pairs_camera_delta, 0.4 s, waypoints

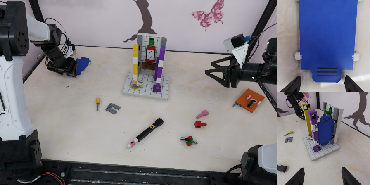R 251 -82 607, -78 -18 61, 59 -54 60, 59. L -336 -92 846, 5 46 89, 97 18 -15, 70. Camera 543, 3 -72 -69

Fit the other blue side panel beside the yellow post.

R: position x=+0 y=+0 z=+0 grip=+1 | L: position x=+4 y=+1 z=+2 rotation rx=+0.6 ry=+0.6 rz=+0.4 grip=+1
